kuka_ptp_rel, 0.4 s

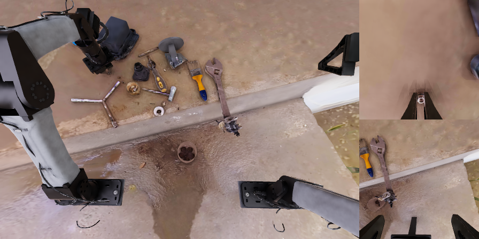R joints -13 77 98 -84 -6 -11, 273 -345 531, 45 1 -89, -1 -100 -1, 90. L joints 1 129 103 -54 -5 -37, 475 323 260, 17 8 -98, 63 -78 4, 10. Camera 44 2 786, 37 1 -93, 2 -100 -1

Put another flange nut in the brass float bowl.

R: GRIP(90.8)
L: PTP_REL {A1 -4.39, A2 -6.77, A3 1.53, A4 -8.34, A5 -0.55, A6 -6.78}
L: GRIP(7.3)
